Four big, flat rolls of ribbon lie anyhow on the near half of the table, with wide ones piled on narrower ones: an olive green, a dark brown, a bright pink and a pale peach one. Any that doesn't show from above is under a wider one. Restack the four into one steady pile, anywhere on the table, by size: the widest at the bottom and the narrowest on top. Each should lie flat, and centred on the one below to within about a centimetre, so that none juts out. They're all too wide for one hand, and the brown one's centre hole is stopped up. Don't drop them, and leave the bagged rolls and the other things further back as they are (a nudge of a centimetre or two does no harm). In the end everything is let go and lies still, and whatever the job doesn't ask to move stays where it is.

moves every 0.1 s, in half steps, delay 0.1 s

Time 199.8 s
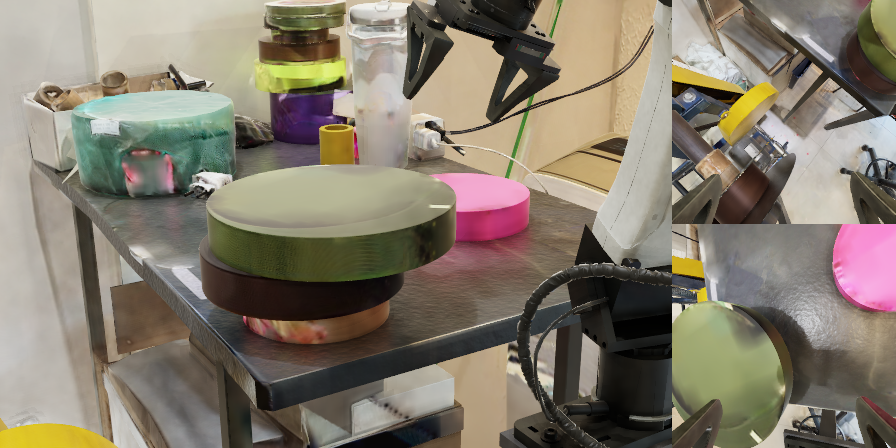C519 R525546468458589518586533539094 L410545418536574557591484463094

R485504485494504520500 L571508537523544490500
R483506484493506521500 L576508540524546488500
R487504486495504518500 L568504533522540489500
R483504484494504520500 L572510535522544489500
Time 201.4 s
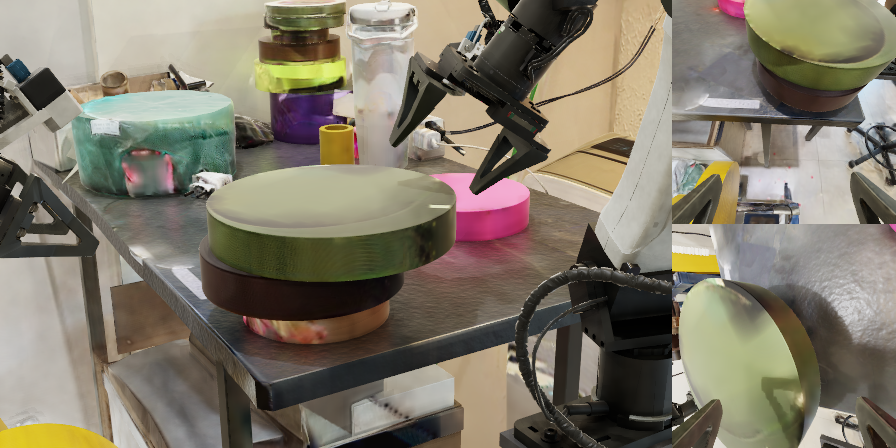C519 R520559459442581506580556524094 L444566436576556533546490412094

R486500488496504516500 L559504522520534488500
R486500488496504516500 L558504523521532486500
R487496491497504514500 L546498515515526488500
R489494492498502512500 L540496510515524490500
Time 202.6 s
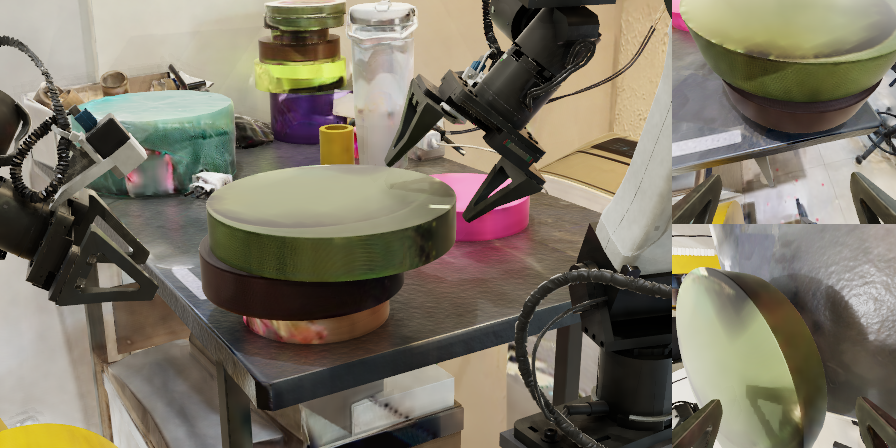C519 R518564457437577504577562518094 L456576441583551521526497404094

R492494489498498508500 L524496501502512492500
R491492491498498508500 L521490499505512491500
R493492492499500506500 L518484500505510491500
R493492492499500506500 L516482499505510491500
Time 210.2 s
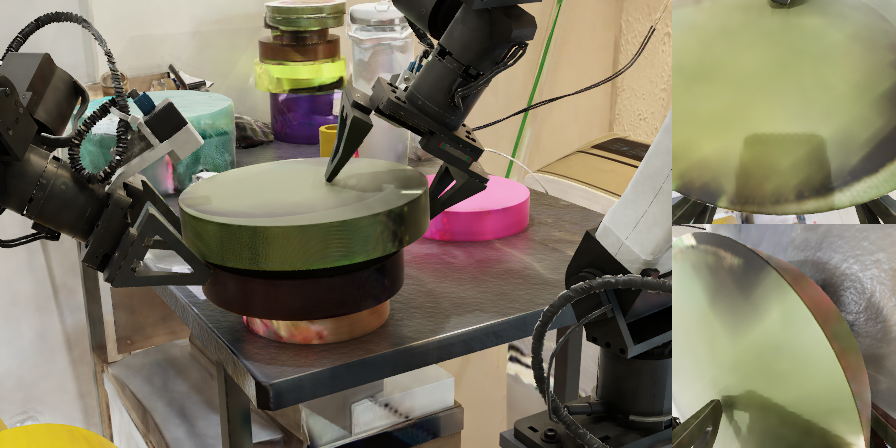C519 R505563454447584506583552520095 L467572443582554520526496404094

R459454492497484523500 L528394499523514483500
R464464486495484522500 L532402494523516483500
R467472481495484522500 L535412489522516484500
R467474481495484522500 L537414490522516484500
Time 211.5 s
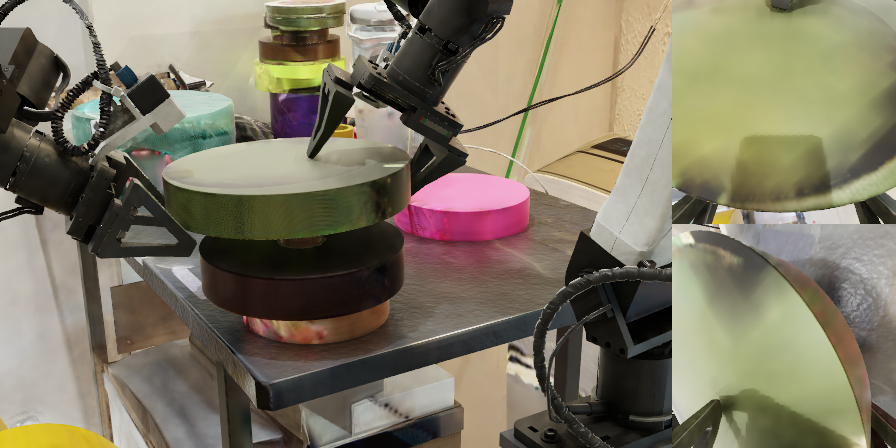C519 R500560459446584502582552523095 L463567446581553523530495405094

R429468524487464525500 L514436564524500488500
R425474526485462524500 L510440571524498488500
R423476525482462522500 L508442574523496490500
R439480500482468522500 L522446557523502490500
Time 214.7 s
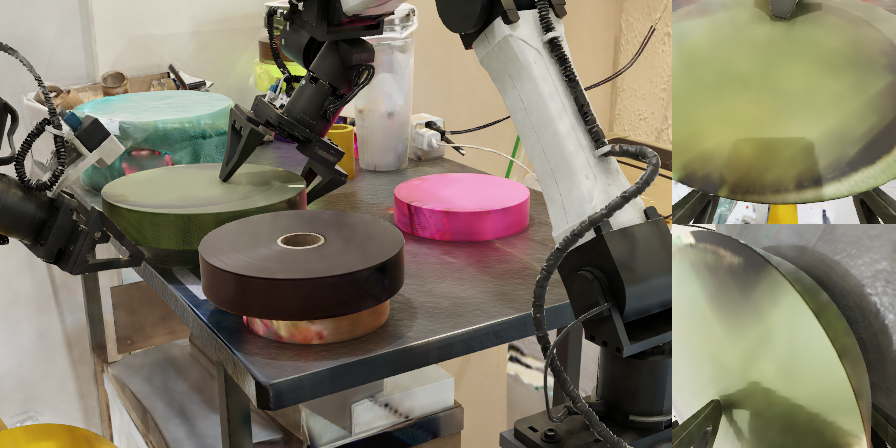C519 R474577503444582487571556543095 L441583480572552545554497416094

R469468425484482518500 L562468512531520492500
R469468425484482518500 L562468512531520492500
R471468426484482518500 L562468512531520492500
R471466426484482518500 L562468512531520492500
R469466425484482518500 L562468512531520492500
R465472430482482522500 L558488510527518492500
R459476431482482526500 L555506506523518491500
R468498440482486522500 L545526505517514493500
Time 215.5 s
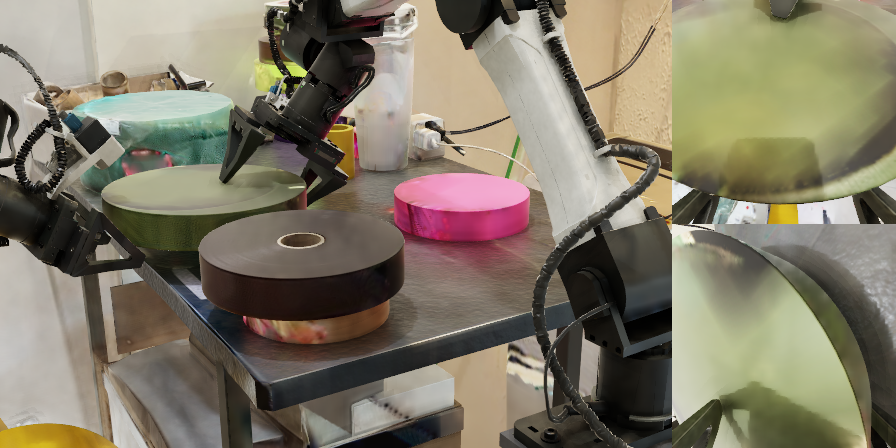C519 R474578503444582487571556543095 L441584481572552545554497416094

R479518450484490518500 L532542503512512495500
R494522456483492511500 L521522499511510497500
R510522464483494502500 L508498497510506498500
R524526472484496496500 L496500491506504501500
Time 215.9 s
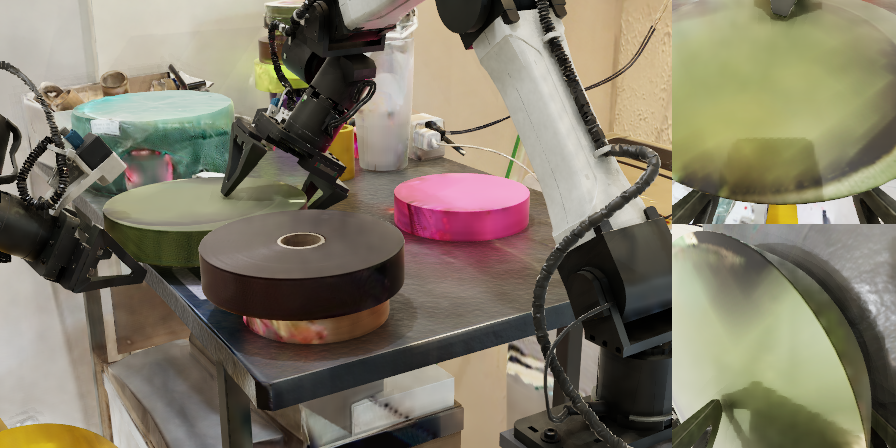C519 R474581502443581487570556543095 L441588480573552545554496416094

R540538480482498491500 L484506487501502503500
R549534488479500493500 L474512482496500503500
R557530491476500499500 L464514479495498504500
R565522493469502507500 L458510471494498503500
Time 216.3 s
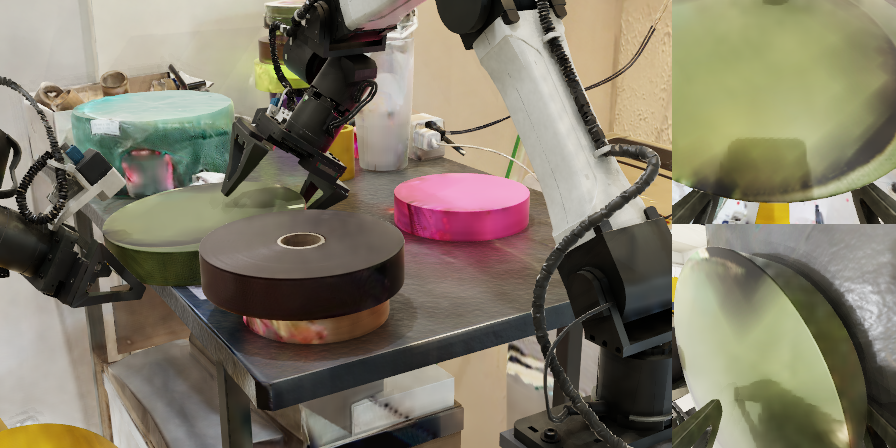C519 R474581503442580486569557544095 L441591477573554542554493416094

R567514492464502513500 L455514461488500505500
R568506474475506505500 L454508454488502505500
R567504454488512494500 L458504446488504505500
R570506419493518483500 L467496429485510503500
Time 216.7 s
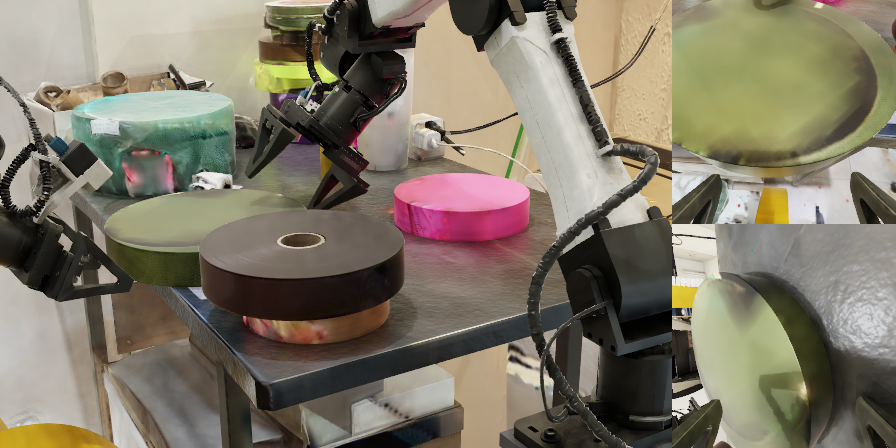C519 R481580506436575484565565539094 L438588475575551542552493415094

R571488408502522483500 L476490420486514502500
R559490434504522484500 L479500428484510501500
R557498439505524482500 L492506426484512501500
R560512437502526479500 L501512424484512501500
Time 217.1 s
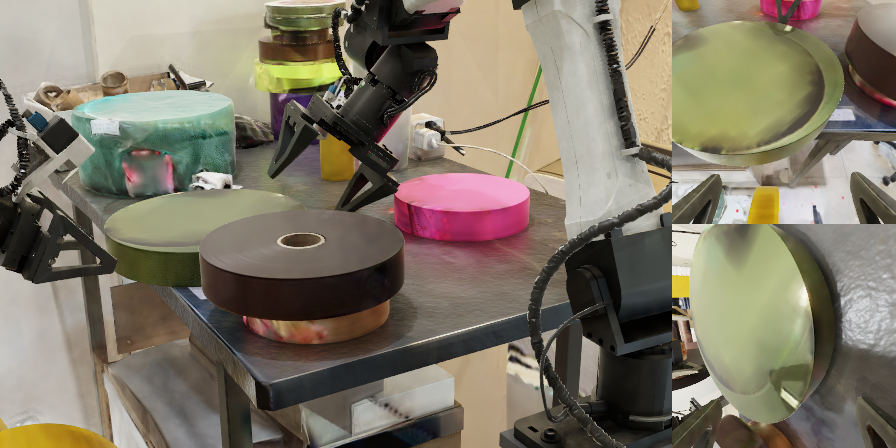C519 R488575495436577491570562536094 L438579468579548537545494411094

R569522423500528475500 L509514423481514501500
R573514421502530474500 L519514424484514501500
R575512422504532475500 L526514428484516501500
R575518422502534474500 L536520426484516501500
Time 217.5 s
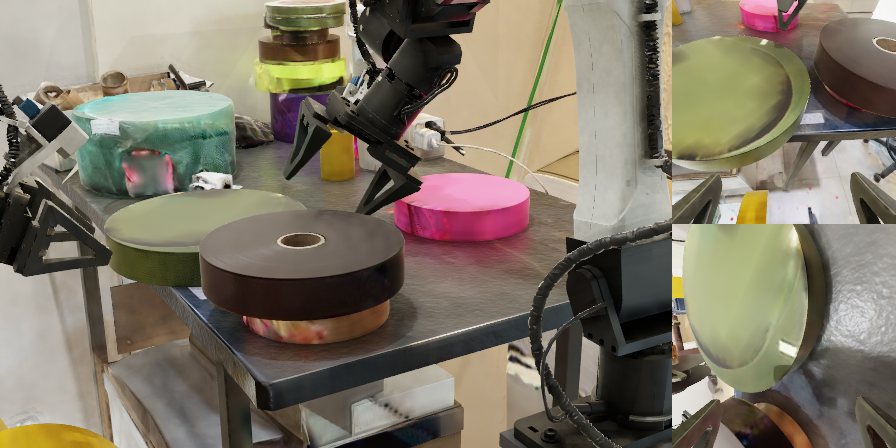C519 R495572484441581503577555531094 L441575460583545531538494408094

R578526421501534473500 L542526432486518502500
R578532419501536471500 L543532435488516501500
R579534422501536471500 L540532442490516502500
R580538420500536470500 L538536445492514503500
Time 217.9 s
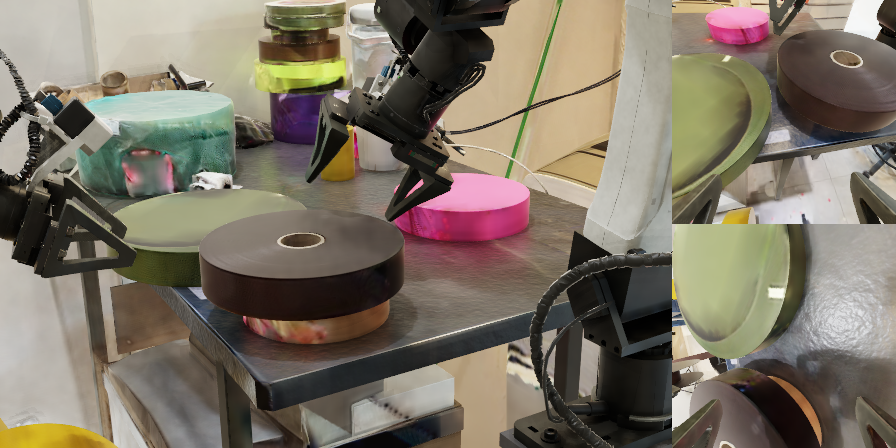C519 R501570473446583513583550525094 L449573454587543523529493405094

R582544421501536469500 L538536452495514502500
R587556415497538467500 L539538451495512502500
R577558434492532469500 L522536462494508503500
R575562435493532469500 L522548462491506504500
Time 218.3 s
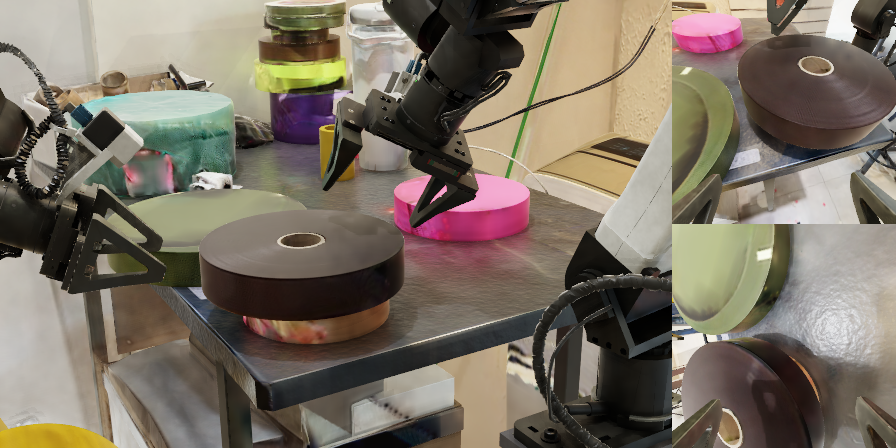C519 R505568462451584524587545519094 L458575448590540516520493402094

R569564437494530468500 L523556465488506505500
R568566439496526469500 L516558465486504506500
R535532455501516485500 L522530475494504503500
R502506467505508498500 L524504485504504500500
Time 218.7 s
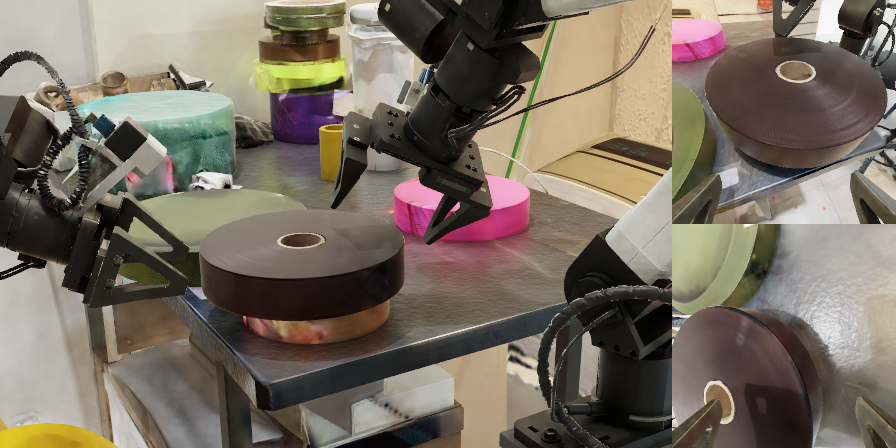C519 R507569453455584530589542515094 L465576445592538511514496401094

R502512474504506497500 L512508490
R516520490502510492500 L501514489
R529526509501516489500 L489524490490496506500
R532530512502514488500 L483530489486494506500
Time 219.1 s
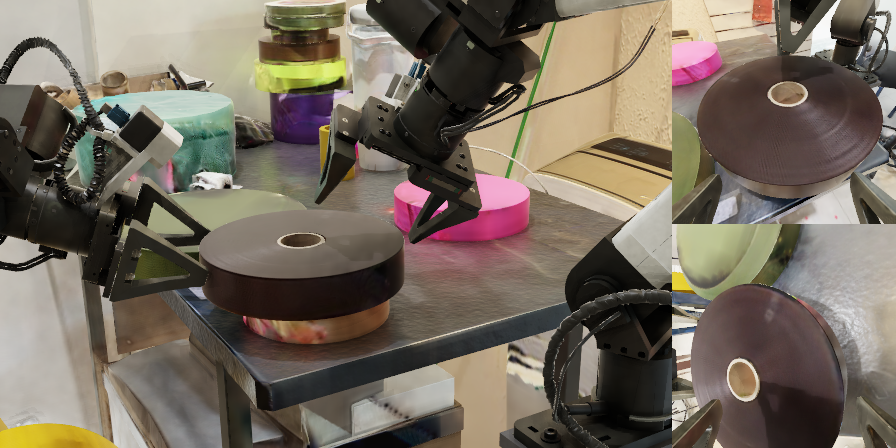C519 R503567449451582529587546519094 L468573445593535511511503401094

R531530510502512488500 L484534487485494508500
R531530510503512486500 L483534489485494508500
R529528509502510488500 L485532490486494509500
R524524506501508489500 L488524494489496508500
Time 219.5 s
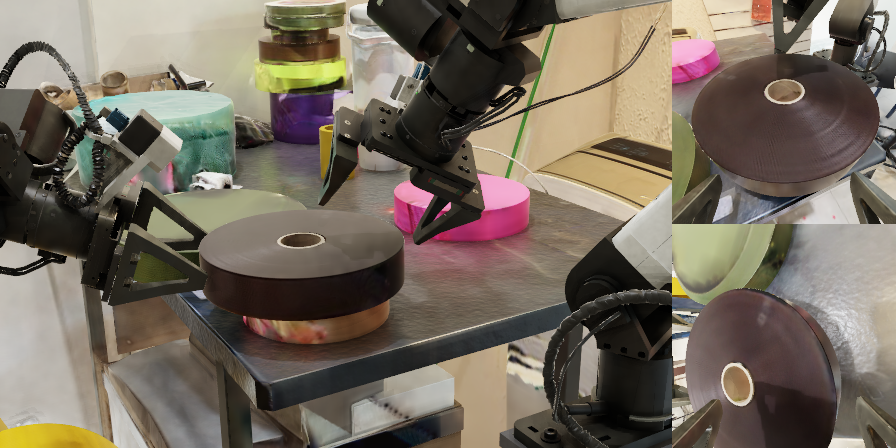C519 R505568450453583531588544516094 L468574444593535510511501401094

R515516501499504493500 L491520495490496506500
R510510498 L494514499495496506500
R505506498 L496510500
R505504498 L495506502
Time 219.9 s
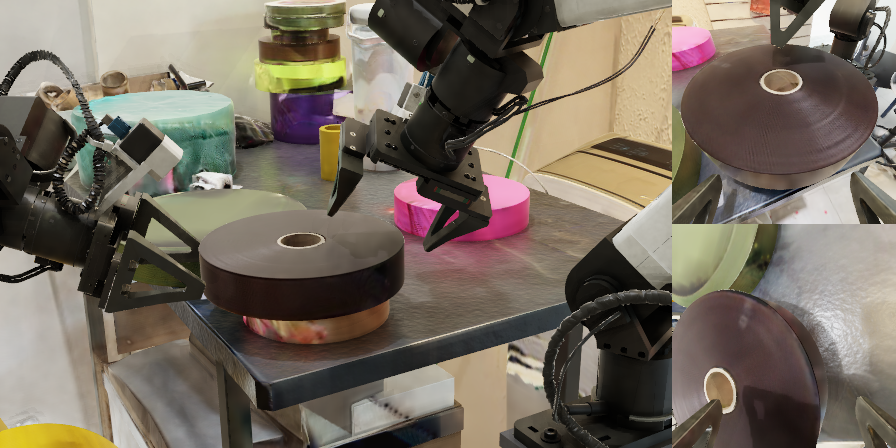C519 R507570450456584533590541515094 L467576443592538510512497401094

R504504497
R504504497
R503504495
R503504495
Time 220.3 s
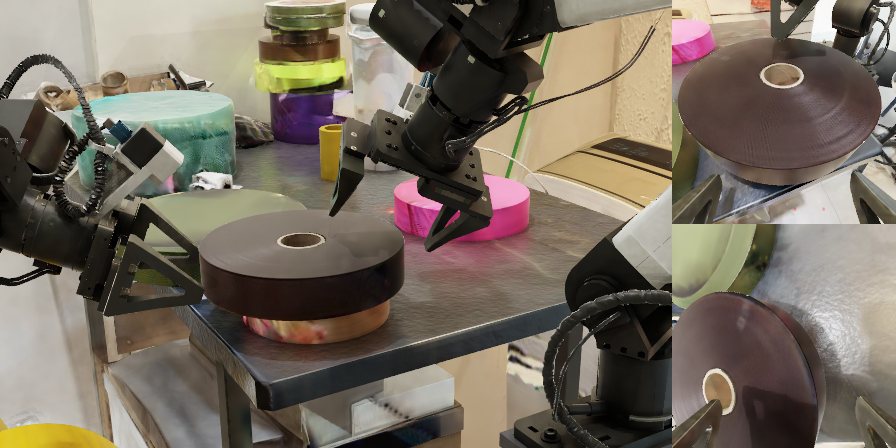C519 R507570450457584533590541514094 L467577442591539510513496401094

R503502495
R502502496
hold
hold
hold
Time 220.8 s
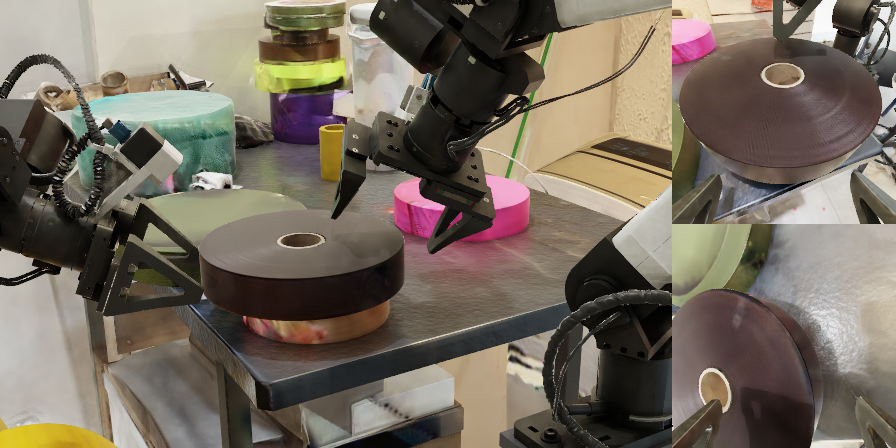C519 R507571450457585532590540514094 L467577443591539510513496401094

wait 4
R488502498500500496500 L508496502501498503500
R481506497502500492500 L512496504500496504500
R478508500502500488500 L516496504500496509500
R476502503505502487500 L516496504500494509500
R477492510507504490500 L516498504497494510500
R476484512510504494500 L517496502496496507500
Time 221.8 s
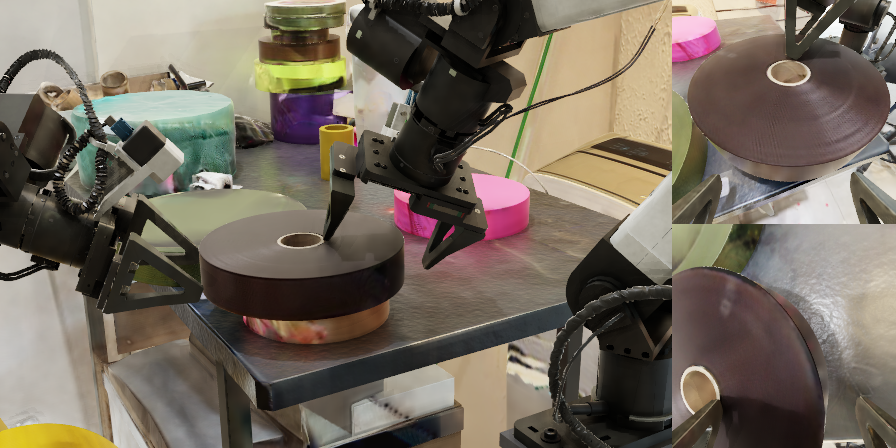C519 R505574448463588529593534515094 L466577444590542513515498401094

R477488513509506491500 L515496501495498504500
R477490513509504491500 L512496502
R483490511507504495500 L512492502
R490490511506504497500 L512492502
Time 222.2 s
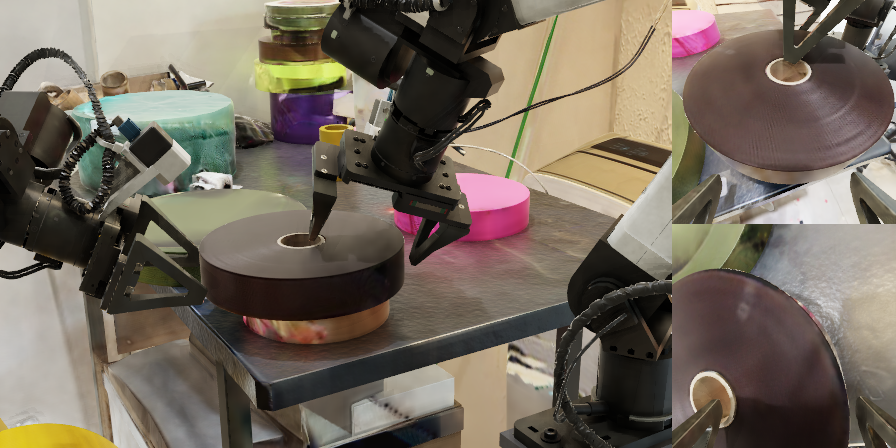C519 R503574448466589531594531515094 L467577443589544514516498401094

R494492508506504497500 L512492502
R494492508506502497500 L512492504
R494492508506502497500 L508496502
R494492508506502497500
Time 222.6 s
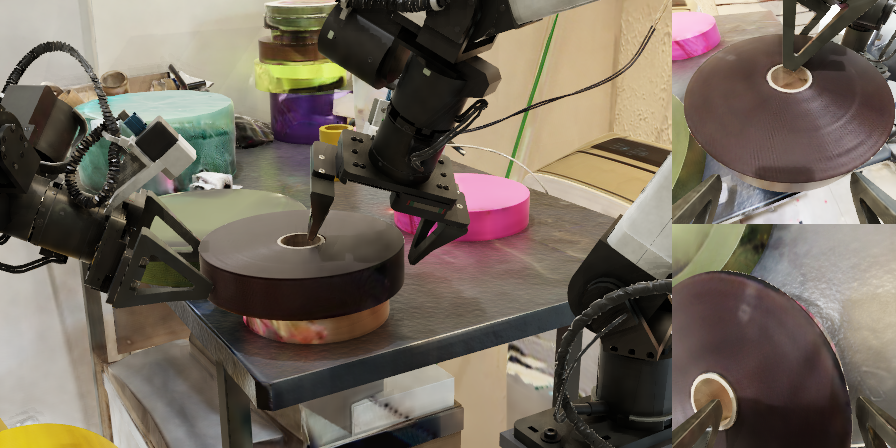C519 R502574449467589532594530515094 L468576444588545514517497401094

R494492508
R497492505
R498494504
R499496502
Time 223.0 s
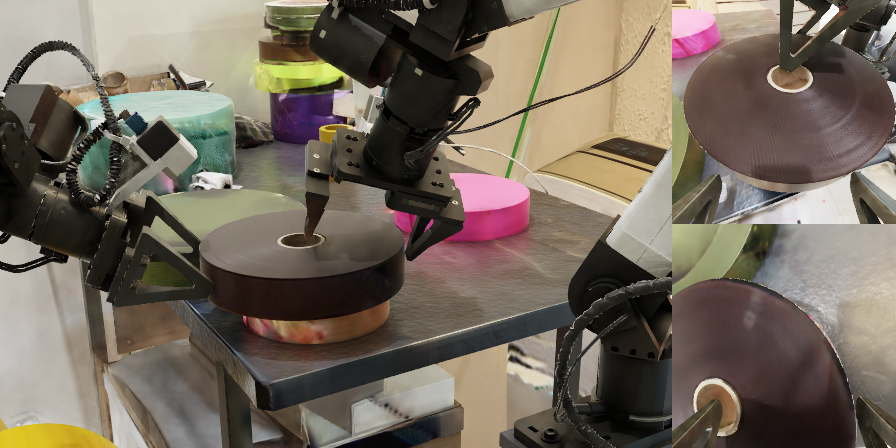C519 R502573450468589534595529515094 L468576444588545514517496401094

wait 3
R488498498500498504500 L508500502504500500500
R479500498499498506500 L512500502506500501500
R474500498501498507500 L514500503508500502500
R470498500502498510500 L514500503508500502500
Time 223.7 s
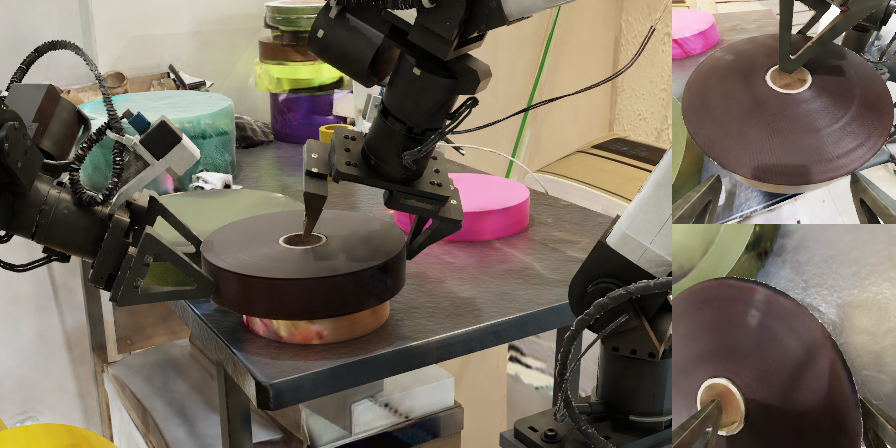C519 R501574449469589534595528515094 L469576443588545513517496401094

R470496500501498512500 L511500506508500502500
R469496499499496511500 L511500506509500500500
R470488500501496512500 L512490504508502497500
R471482503502496510500 L512482502508504493500
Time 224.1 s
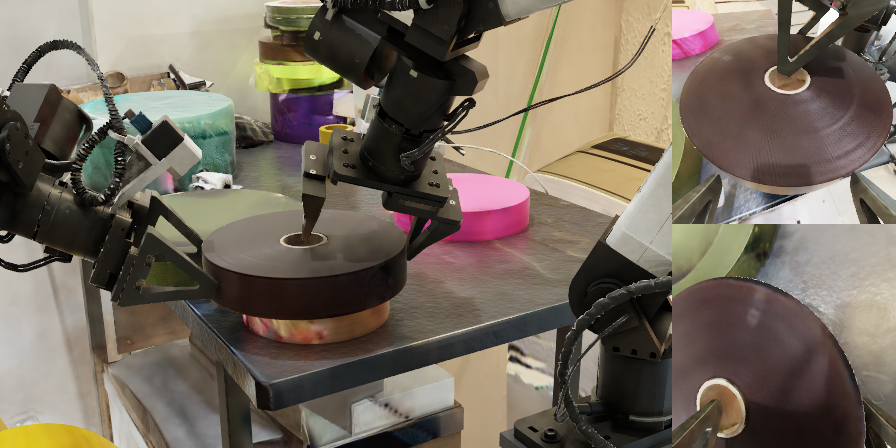C519 R501573450470589535595527514094 L469576443588545513517496401094

R472482501501496512500 L512482502508504493500
R472482501501496512500 L512482502508504493500
R473482499501496512500 L512482502508504493500
R473482499500496513500 L511482501508504493500
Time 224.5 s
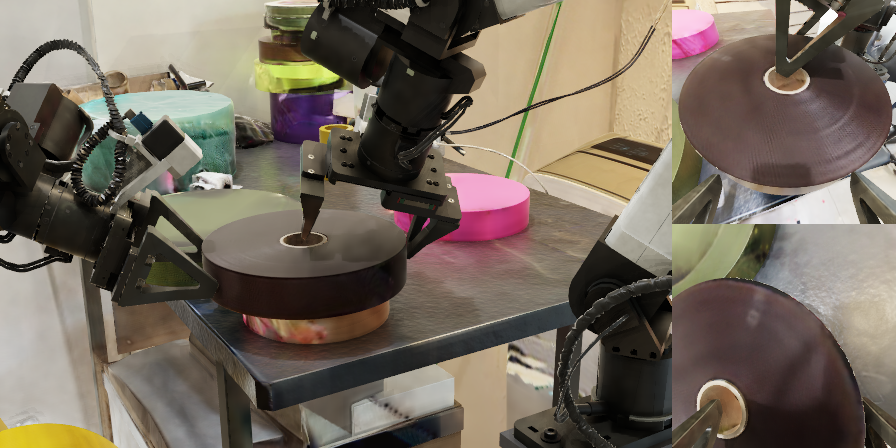C519 R501573450470589535595526514095 L469576443588545513517496401094

R473482499500496513500 L511484501507504495500
R471484499500496513500 L509486500505504494500
R471484499500496513500 L507486499505504496500
R470484500500496513500 L507488499505504496500
